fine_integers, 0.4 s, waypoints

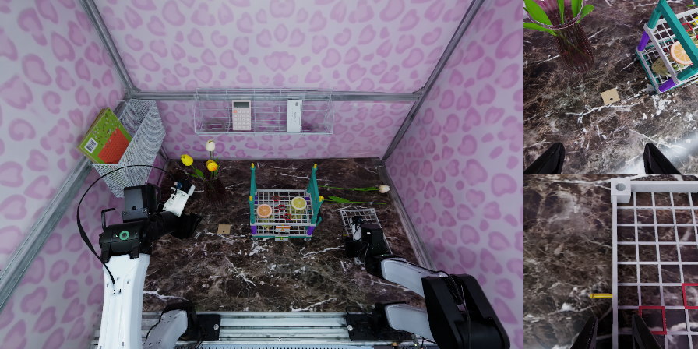R 285 -284 19, 64 3 -77, 5 -100 0, 28. L 251 280 293, 62 -27 -74, -40 -91 -1, 63. Camera -81 59 886, 63 1 -77, 0 -100 -1
28542,-28381,1854,-29356,-701,-10624,2788,25120,28016,29272,27453,-5833,10623,6295

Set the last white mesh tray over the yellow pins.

28575,-28418,1880,-29298,-718,-10776,2766,25627,28223,30322,26879,-6206,11017,6368
